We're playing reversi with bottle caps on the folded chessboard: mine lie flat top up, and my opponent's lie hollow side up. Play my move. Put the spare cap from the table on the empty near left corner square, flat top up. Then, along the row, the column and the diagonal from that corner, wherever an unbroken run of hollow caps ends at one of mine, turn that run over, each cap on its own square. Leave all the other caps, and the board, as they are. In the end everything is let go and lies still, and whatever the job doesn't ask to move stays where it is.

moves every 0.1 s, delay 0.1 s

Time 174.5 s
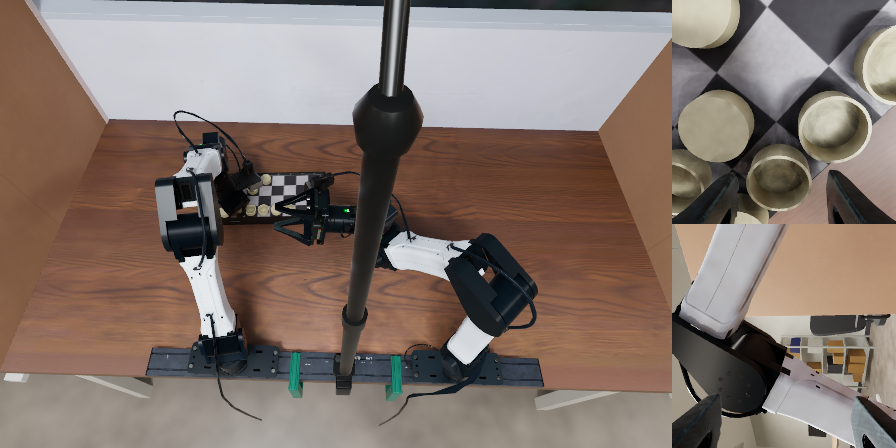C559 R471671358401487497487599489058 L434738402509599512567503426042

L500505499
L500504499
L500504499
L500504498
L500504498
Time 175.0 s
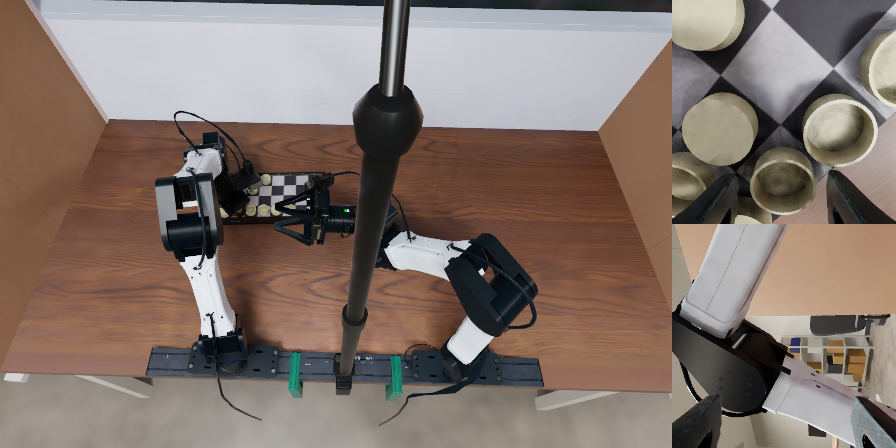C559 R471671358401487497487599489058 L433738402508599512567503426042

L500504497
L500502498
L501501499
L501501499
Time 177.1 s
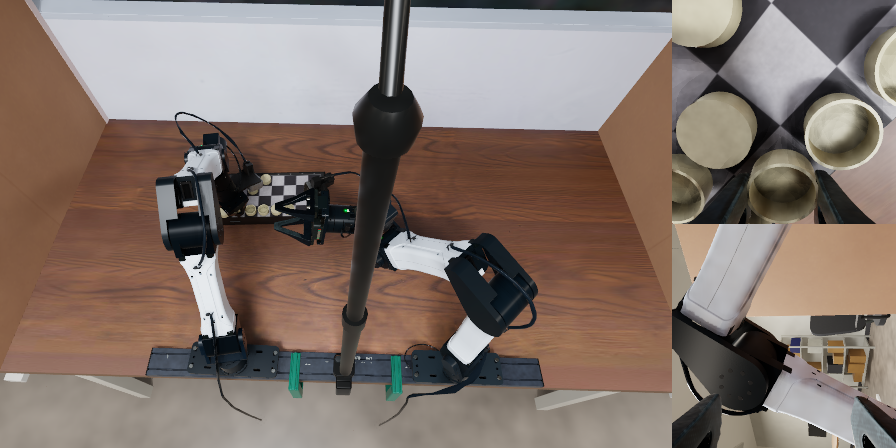C559 R471671358401486497487599489058 L433739402508599512567503426030

L499457508513500502500
L500459507513500501500
L503464500514500495500
L506466495517499490500
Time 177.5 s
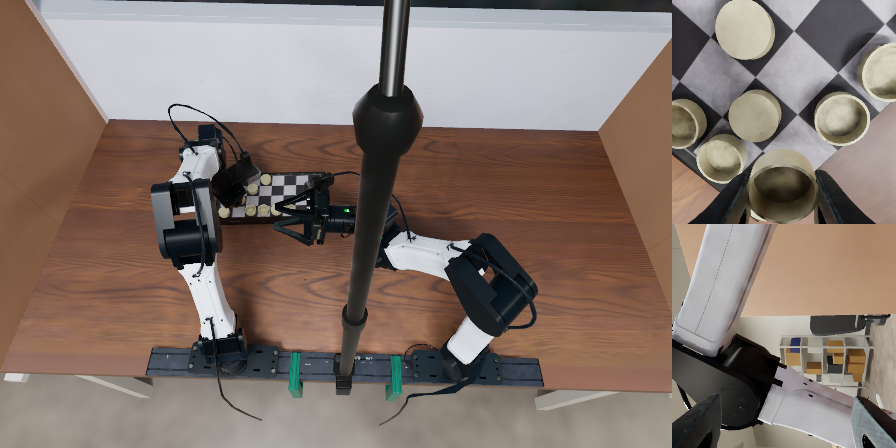C559 R471671358401486497487599489058 L433729405507597522567512427030

L512466482517499485500
L519465474516500482500
L518473479512501485500
L520473479511501486500
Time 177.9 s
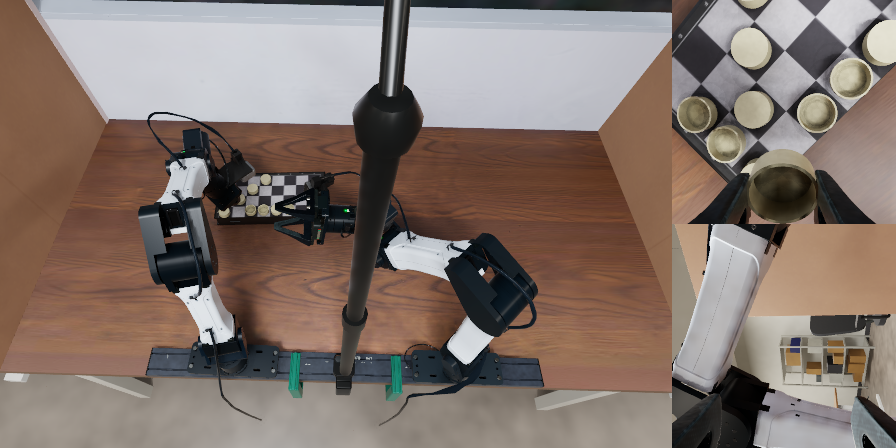C559 R471671358401486497487599489058 L435720400518591537570514430030

L522474476510500486500
L523470470511500486500
L523466470513499485500
L523466470512499485500
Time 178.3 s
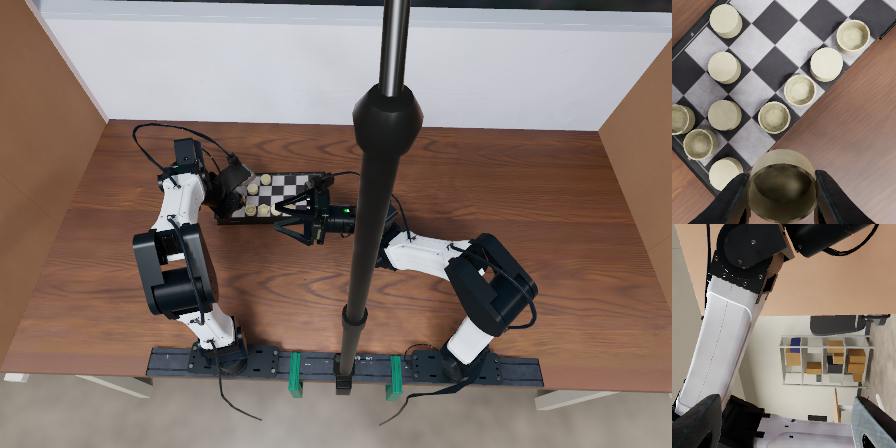C559 R471671358401486497487599489058 L440712392529585544571512431030

L524468469511499484500
L525469468511500484500
L525471466510500483500
L525471466510500483500
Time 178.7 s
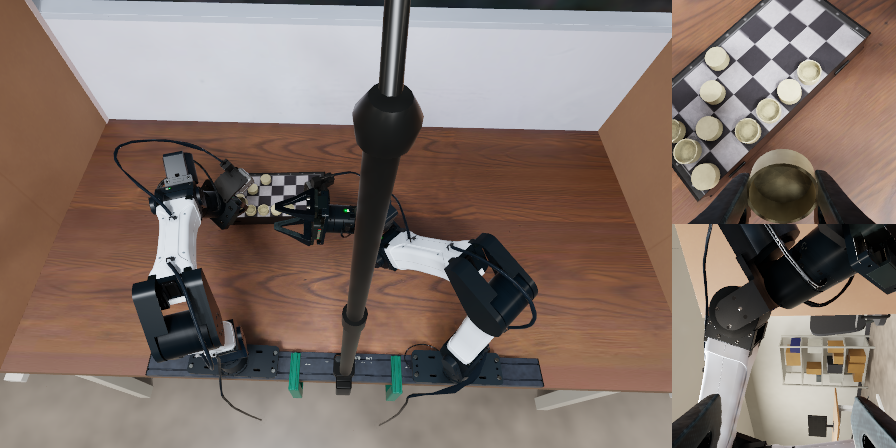C559 R471671358401486497487599489058 L446702383538574555573512433030

R500500500499501499500 L525472466509500483500
L526472466509500483500
L526473466509500483500
R500497500 L525473466509500483500
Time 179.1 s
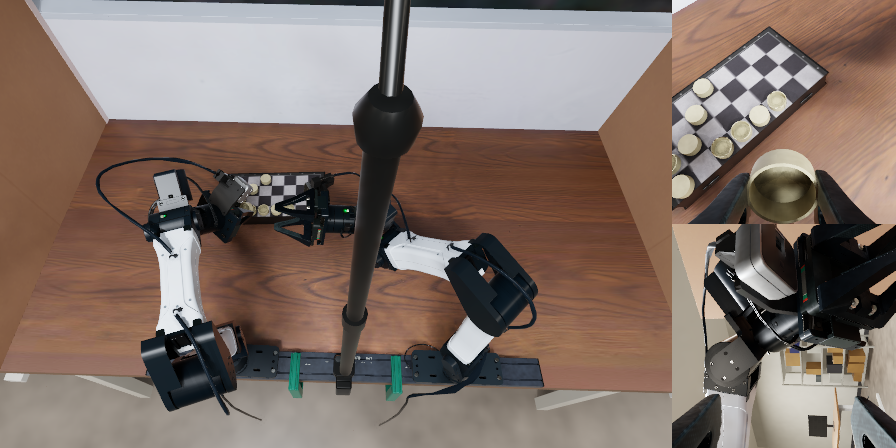C559 R471671358401487497488599488058 L452692372547562563575509434030

R501497500 L525474466509501483500
R501497499501502500500 L524474467508501483500
R501496499 L525475467508501482500
R501495498 L525476470508501482500
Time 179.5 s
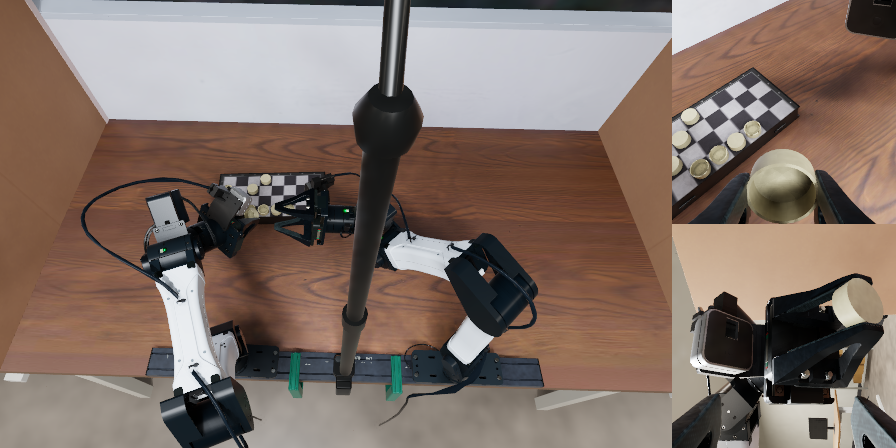C559 R471672358401488498488599488058 L458682362554548569576507436030

R501497498 L524480472507502483500
R501499499500501500500 L517488481504502486500
L515492487504501486500
L515493490505501486500
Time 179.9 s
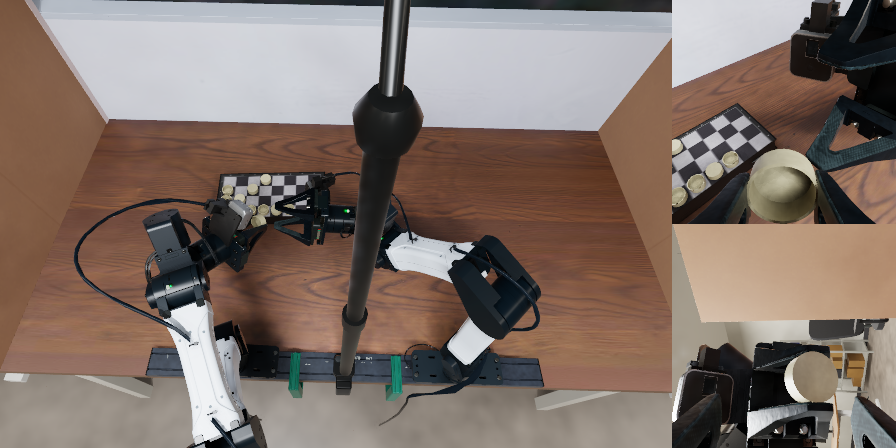C559 R472671358401487499488599489058 L463674354559533573577504436030

L516493488505501485500
L514497489501501487500
L513501494501501484500
L512502498504501484500
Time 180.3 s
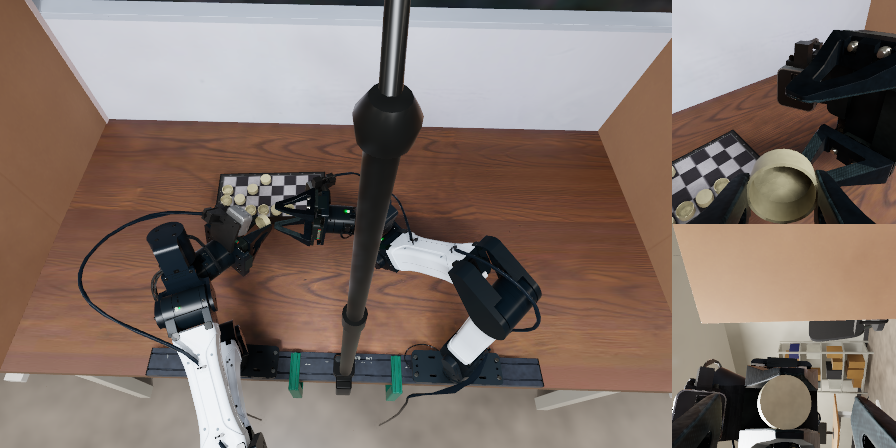C559 R472671358401488500488599489058 L467669352562519576577503436030

L510506499501501484500
L507509501498500484500
L505510505499498486500
L503510505499498488500
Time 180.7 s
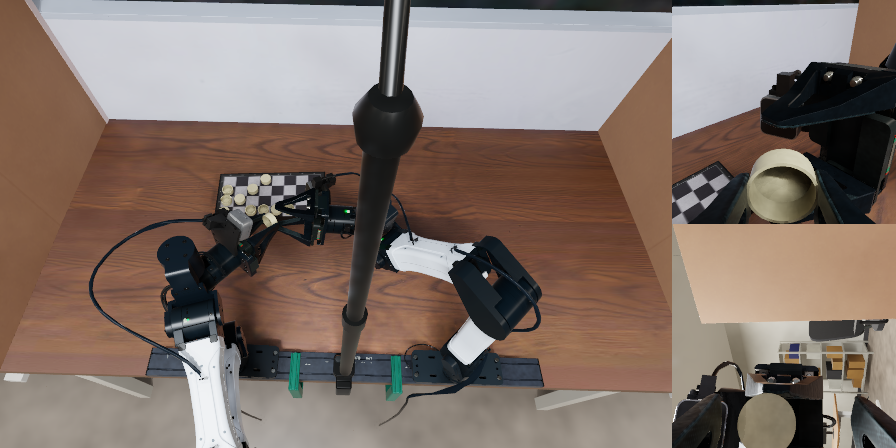C559 R472671358401488500488599489058 L470668352566505575575500433030

L501510505497497491500
L499509506497497494500
L499506504498497497500
L498506503499497498500
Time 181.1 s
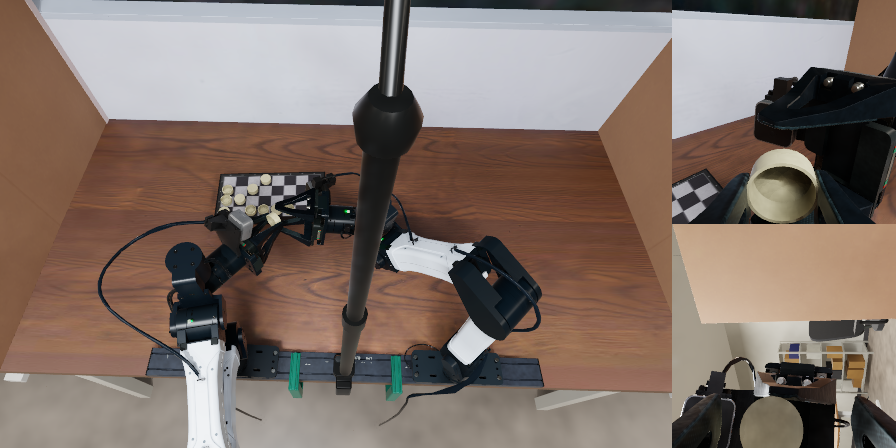C559 R472671358401488500488599489058 L472669353567501574574494433030

L498506502
L499506501
L499506501
L499506501
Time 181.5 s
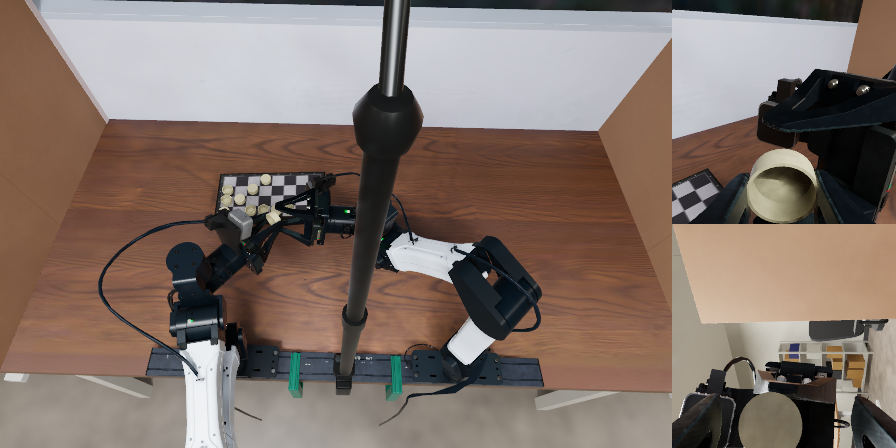C559 R472671358401488500488599489058 L471669353566500575575493435030

L499505501
L500502500
hold
hold
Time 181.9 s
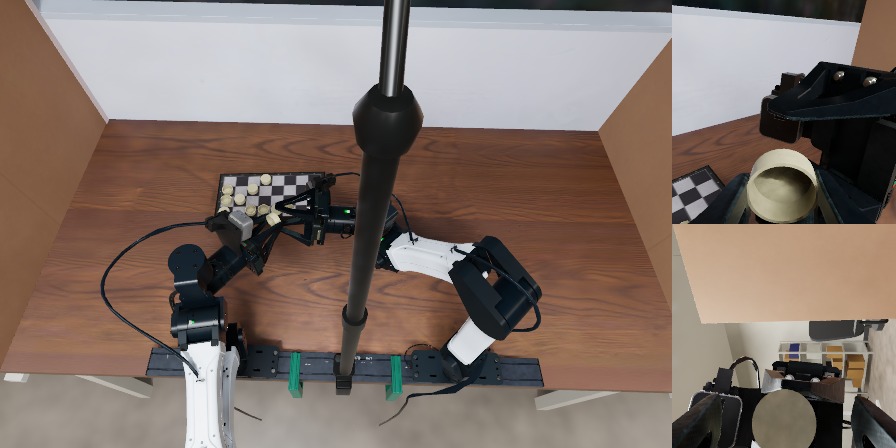C559 R472671358401488500488599489058 L471670353565501576576492436030

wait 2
R499500499
R499499498
R499499498
R499499499
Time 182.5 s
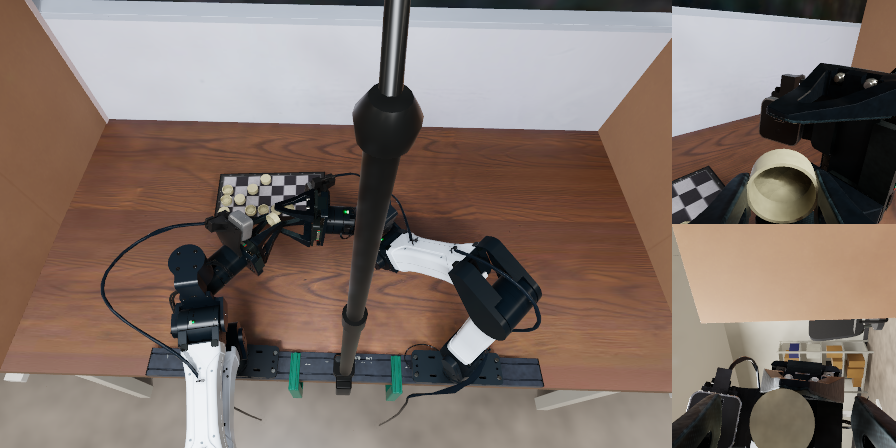C559 R471671357401488499488599489058 L471670353565500576576492436030

hold
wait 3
R500500500500501500495
R500500500500501500495
R500500500500500500492
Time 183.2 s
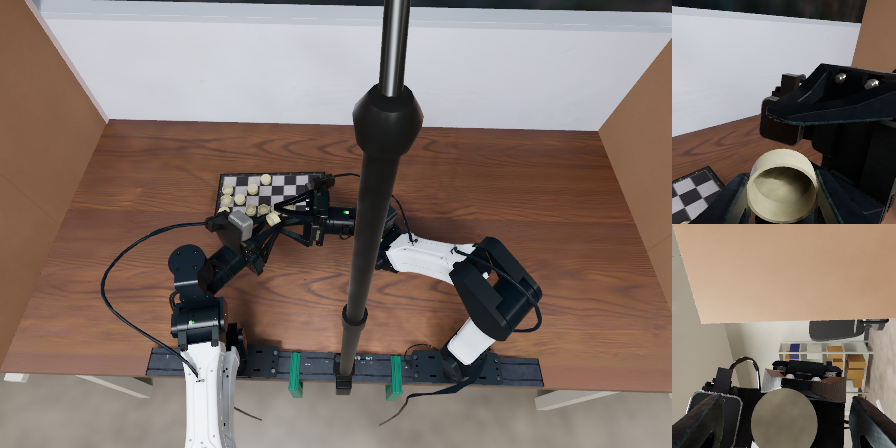C559 R471671357401488500488599488055 L471670353565500576576492436030

R500499500500500500492
R500499500500500500492
R500499500500500500492
R500499500501500500492
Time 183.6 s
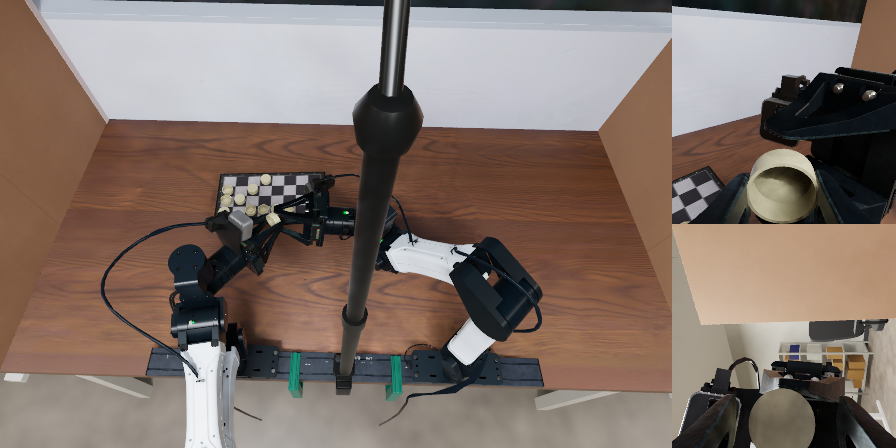C559 R471671357401488500488599488043 L471670353565500576576492436030

R500499500501500500492
R500499500500500500492
R500499500500500500492
R500499500500500500492
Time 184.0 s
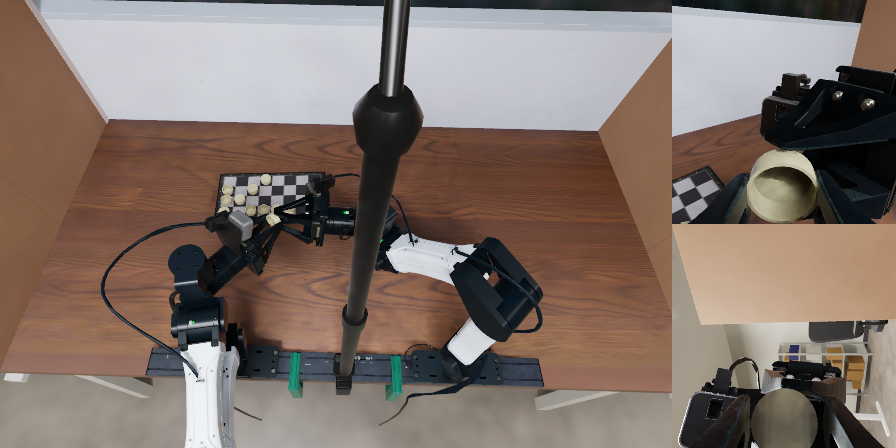C559 R471670357401488500488599489031 L471670353565500576576492436030

R500500500500499500492
R500500500500499500495
R500500500500499500495
R500500500500499500506
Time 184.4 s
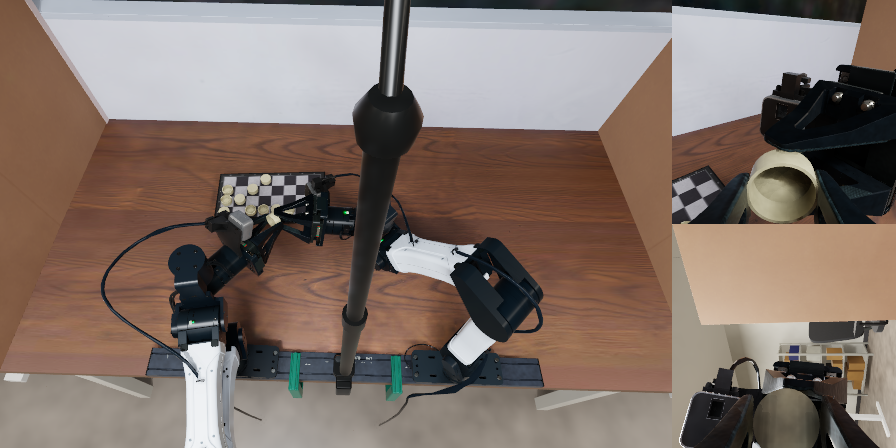C559 R471670357401488500488599489029 L471670353565500576576492436030

hold
hold
hold
L499500500500500500529
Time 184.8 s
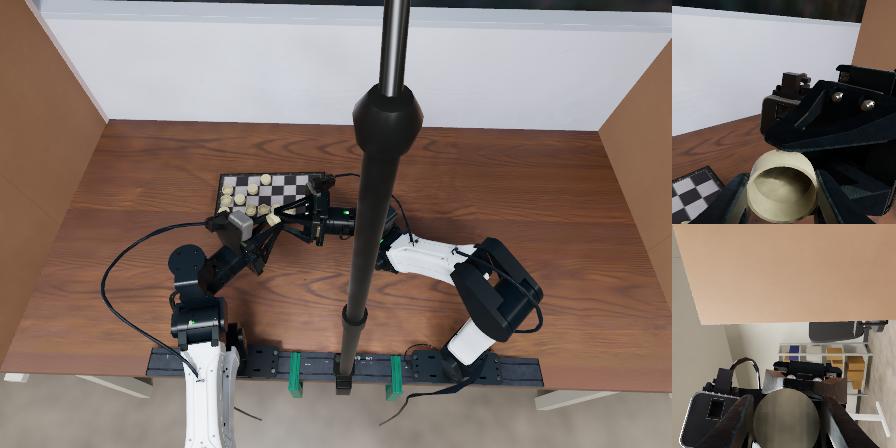C559 R471670357401488500488599489029 L471670353565500576576492436030

L499500500500500500529
L500500500500500500515
hold
hold
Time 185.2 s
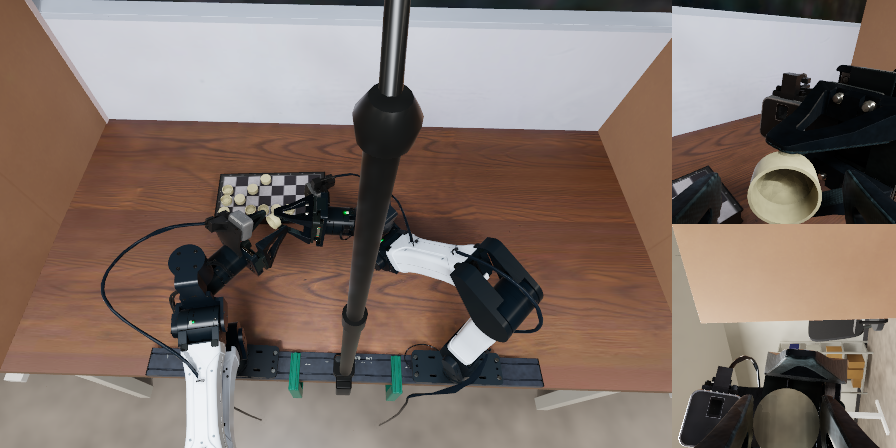C559 R471670357401488500488599489029 L471670353565500576576492436058

hold
R502501504
R505501508
R505504512503501497500
R505508516507501495500
R499512519513501491500
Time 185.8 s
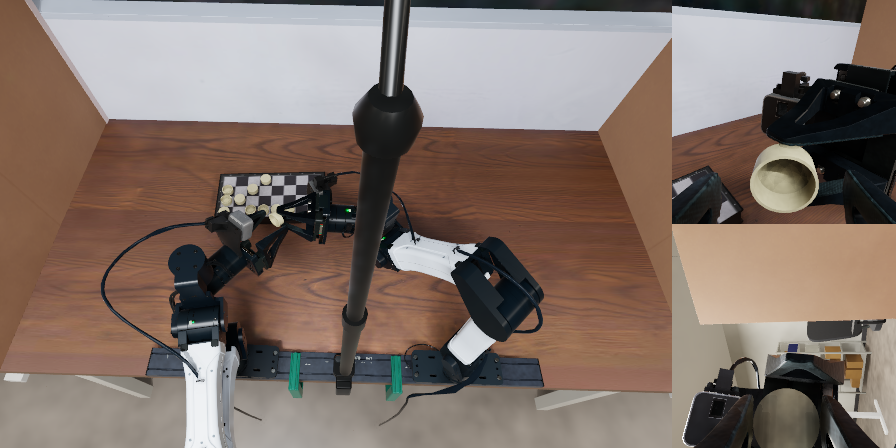C559 R473671359401490500490599489029 L471670353565500576576492436058

R494516522519500489500
R487520524523500488500
R483523525526499489500
R478525525528499489500
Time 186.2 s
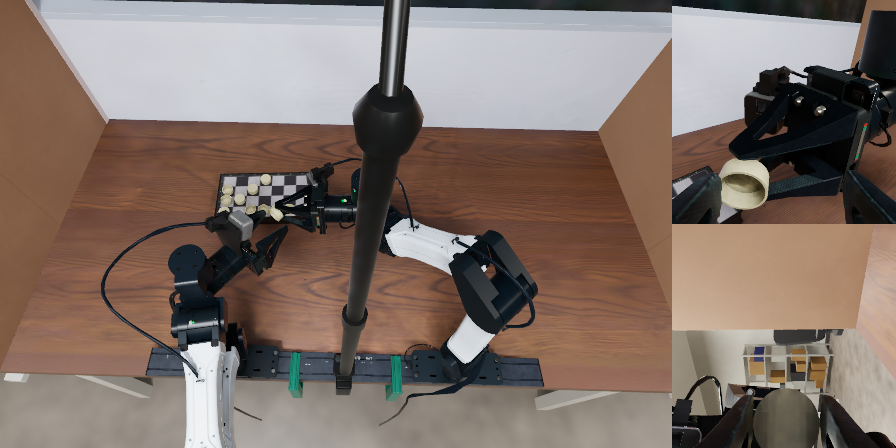C559 R470677366400505500505600499029 L471670353565500576576492436058

R476526526528499488500
R474526526528500488500
R473525527529501489500
R480517517522501493500
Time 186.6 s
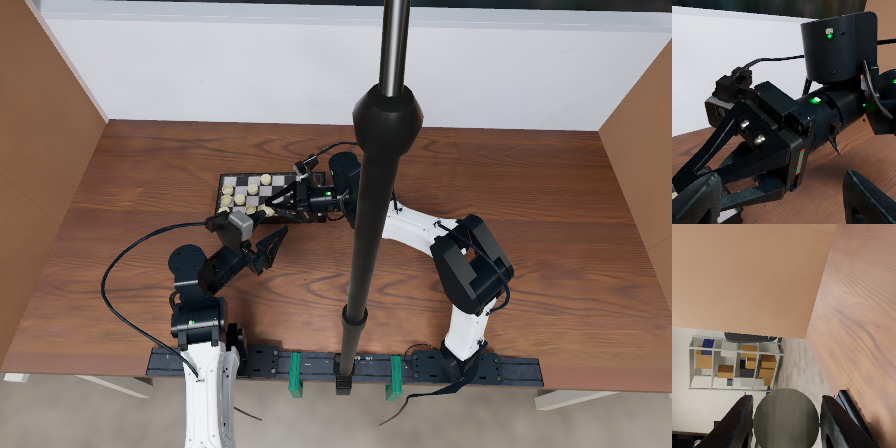C559 R464686375402520500520596519029 L471670353565500576576492436058

R479520517521501491500
R477524521521501489500
R480519517518501491500
R480523518519501490500
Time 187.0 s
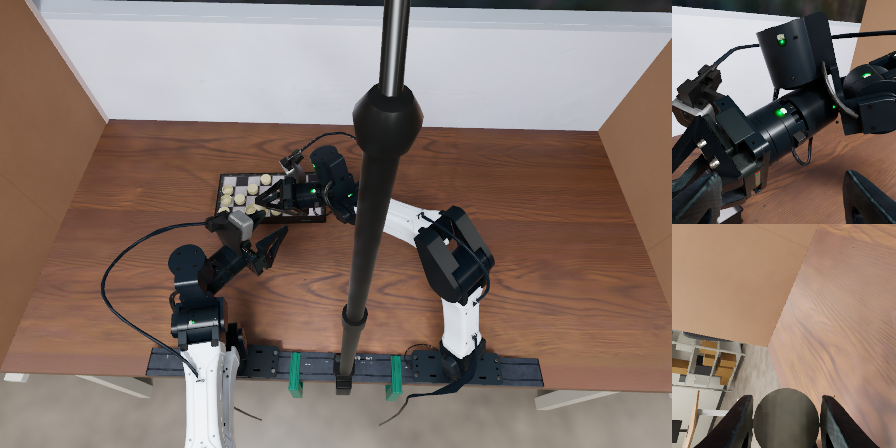C559 R458691380405530503529589535029 L471670353565500576576492436058

R477525521520501488500
R472529525523502487500
R471534526524502485500
R472535527524502484500
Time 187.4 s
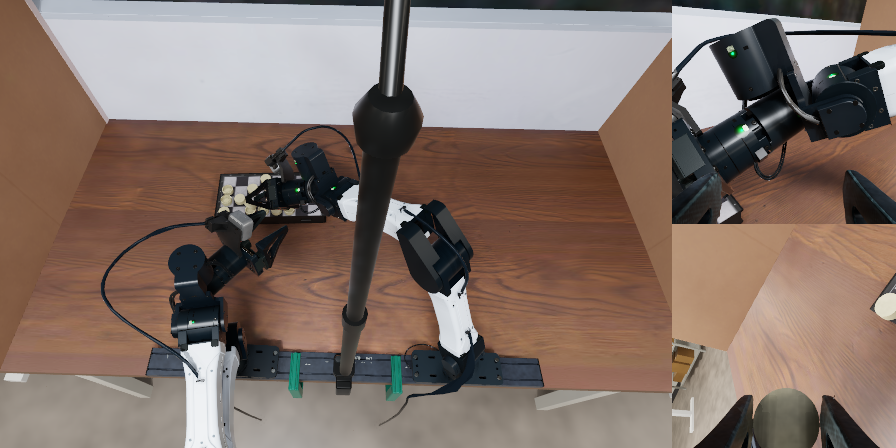C559 R451698386409540509539578549029 L471670353565500576576492436058

R473534528525502484500
R473533528525501485500
R474534528525501484500
R475535527524501483500
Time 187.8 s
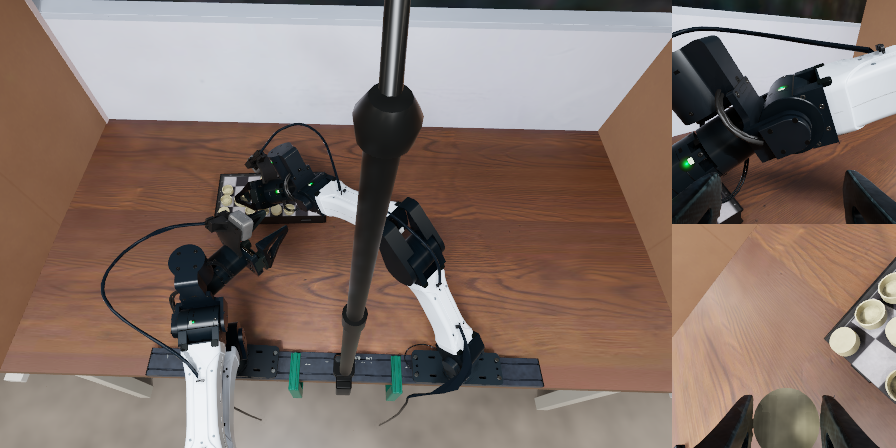C559 R442707395416551518549559563029 L471670353565500576576492436058

R478535524522502484500
R484527518518502487500
R489525514517502487500
R491523512516502487500
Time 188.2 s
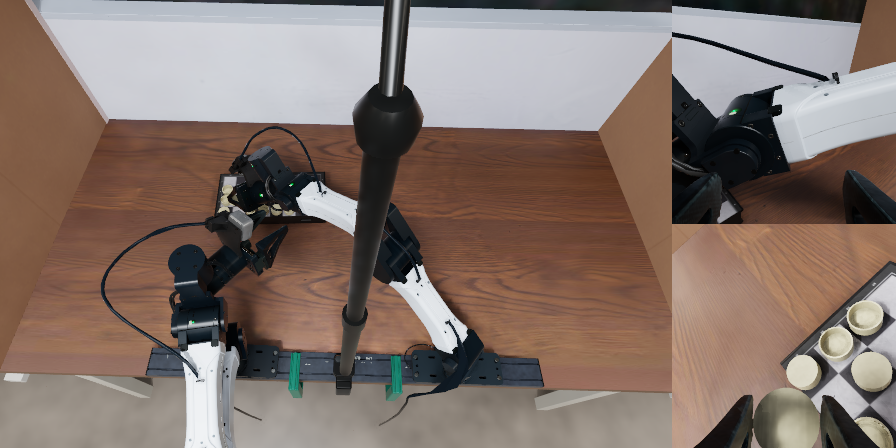C559 R435715401424558528557539572029 L471670353565500576576492436058

R492523511515501488500
R494524507515501486500
R497524505514501486500
R498521504514501487500
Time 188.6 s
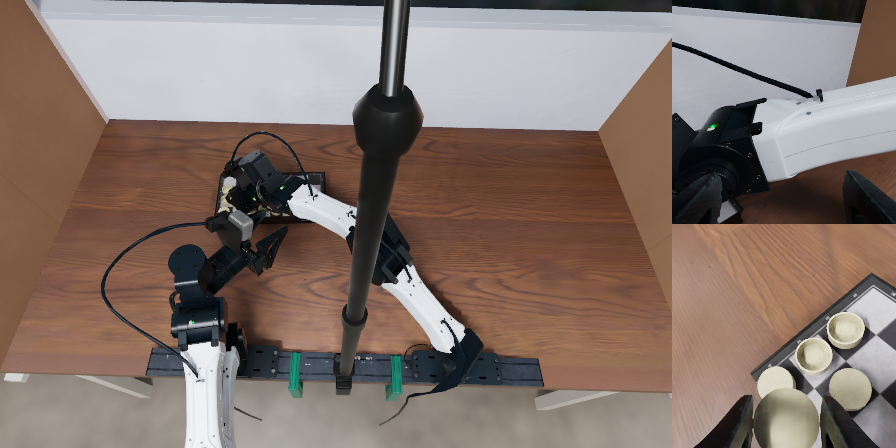C559 R433719404430562536560523576029 L471670353565500576576492436058

R499516503511501490500
R500517502509501490500
R501518502509501489500
R501518501508501490500
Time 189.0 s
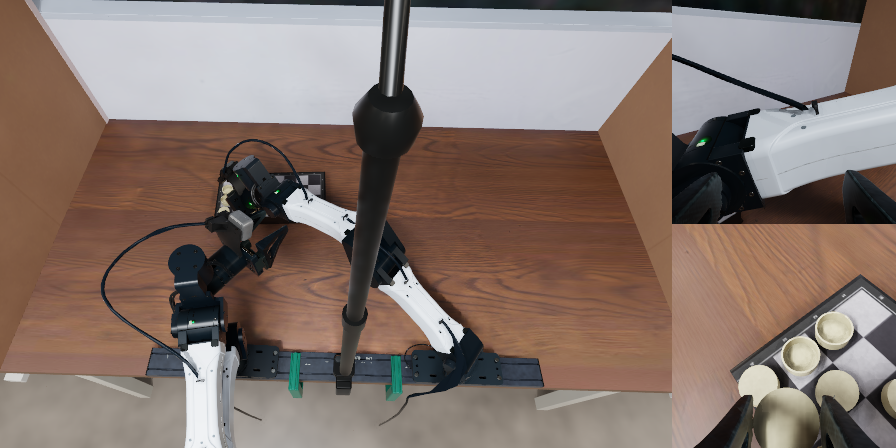C559 R432721404435564542561510578029 L471670353565500576576492436058

R500518500506501492500
R500517499504501494500
R500515499502501495500
R500514499501501496500
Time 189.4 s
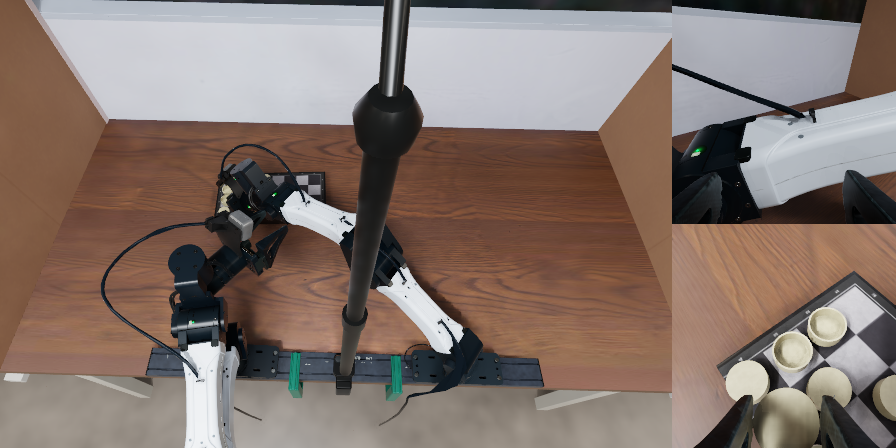C559 R432723405439565545562504578029 L471670353565500576576492436058

R499513498501501496500
R499513498501500496500
R499512498501500497500
R499512498501500497500
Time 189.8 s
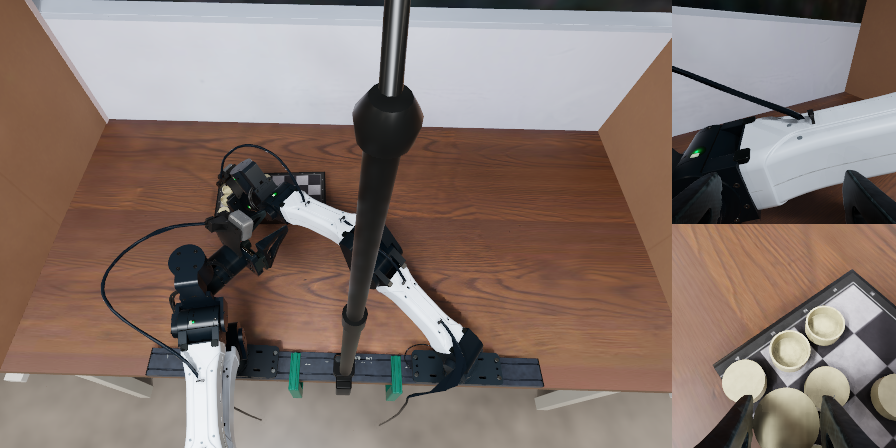C559 R432724405439565546562503578029 L471670353565500576576492436058

R499511498
R500508498
R500503500
hold
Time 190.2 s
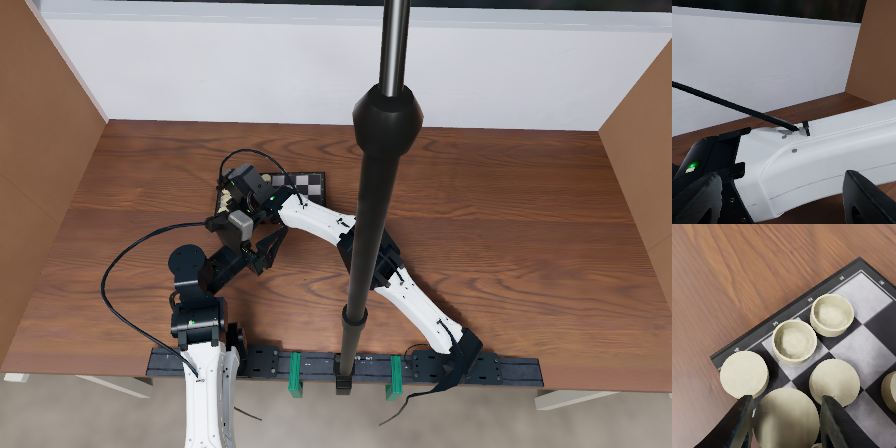C559 R432727404441567546562501579029 L471670353565500576576492436058

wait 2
R500502499
R500506498498499500500
R500510498
R500513497498499499500
R499513497
R499514497
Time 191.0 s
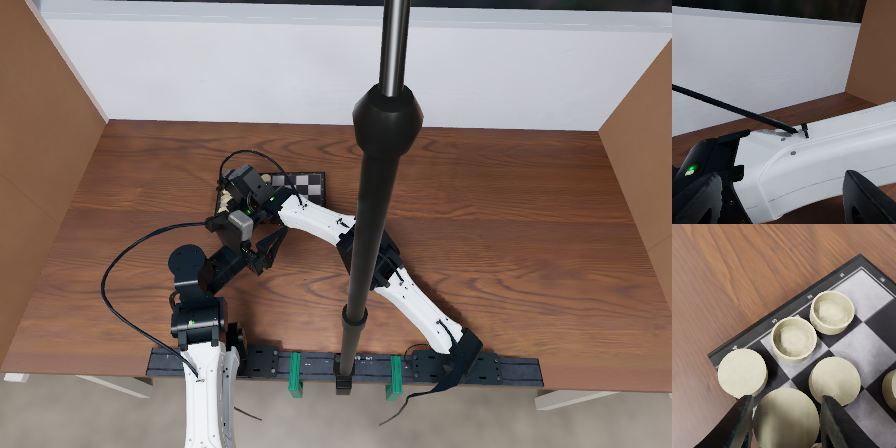C559 R432728404442567546562501578029 L471670353565500576576492436058

R499513498
R499511498498499500500
R499511497
R499511497
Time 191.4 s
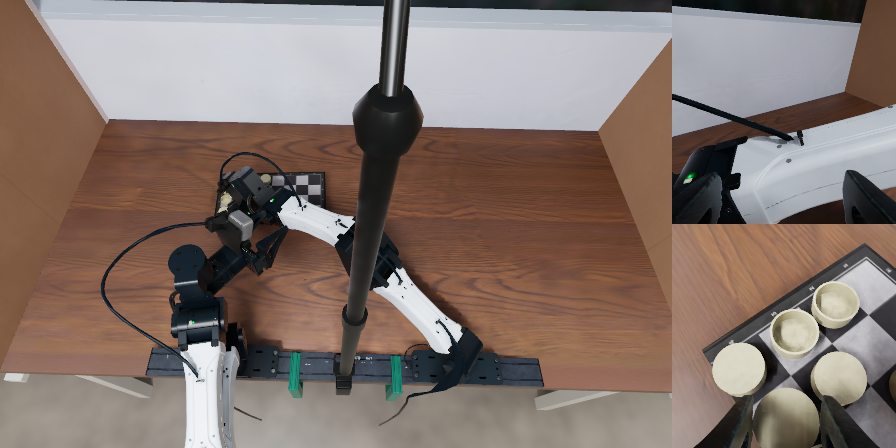C559 R432731404442568545562501578029 L471670353565500576576492436058

R499509497
R499507498
R498506498
R499506498
R498505498
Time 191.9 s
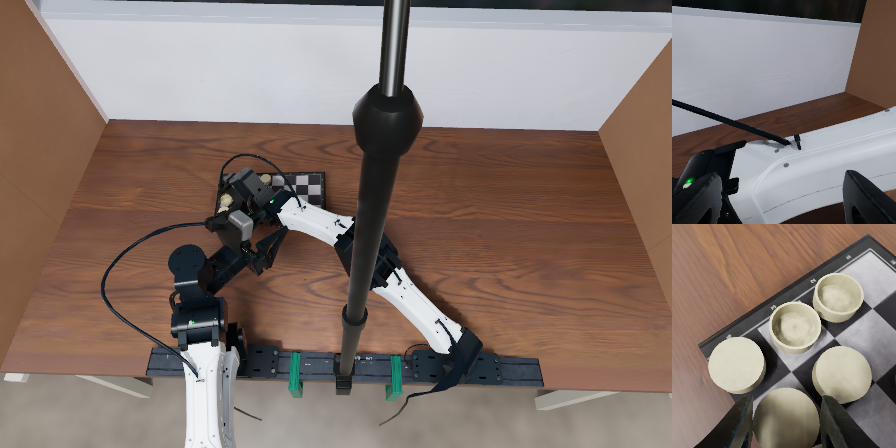C559 R432732404443568545562501578029 L471670353565500576576492436058

R498503498
R499503498
R499503498
R500503498
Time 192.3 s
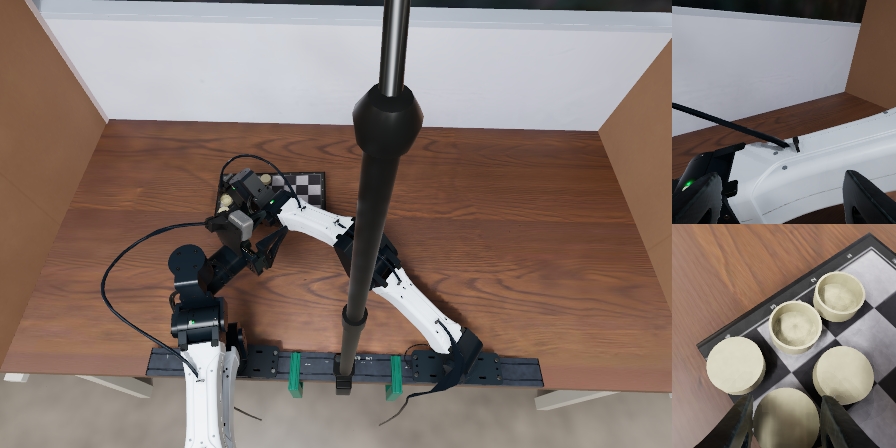C559 R432733404442568545562501578029 L471670353565500576576492436058

R500503498
R501504498
R501504498
R501504499
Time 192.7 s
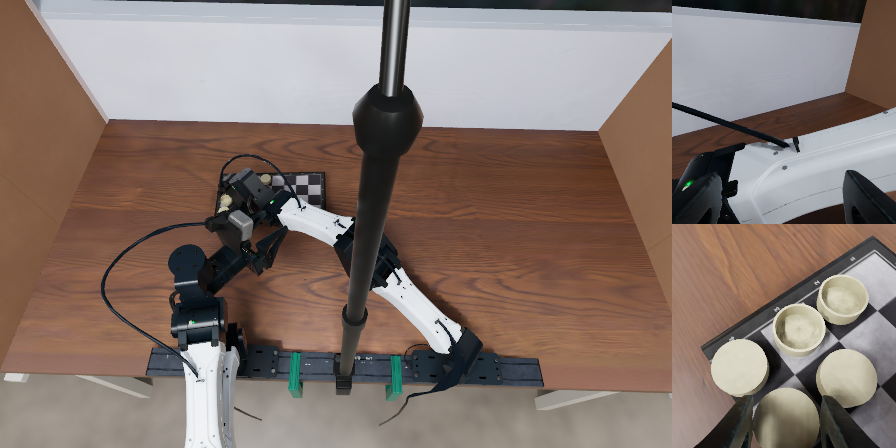C559 R432732404441568544561501579029 L471670353565500576576492436058

R501503499
R501502499
R501502500
hold
